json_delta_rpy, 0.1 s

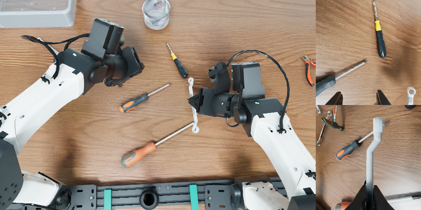R 253 -120 114, 34 63 -70, 8 -76 -65, 8. L 340 35 147, 38 -44 -81, 22 -81 54, 32. Camera -19 -32 841, 34 1 -94, -1 -100 -2

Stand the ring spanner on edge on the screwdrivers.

{"right": {"position": {"x": 1.3, "y": -0.4, "z": 0.0}, "rotation": {"roll": -0.7, "pitch": -0.5, "yaw": 0.4}, "grip": 0.00}, "left": {"position": {"x": 3.8, "y": 6.0, "z": -0.3}, "rotation": {"roll": 0.7, "pitch": -0.3, "yaw": 1.1}}}
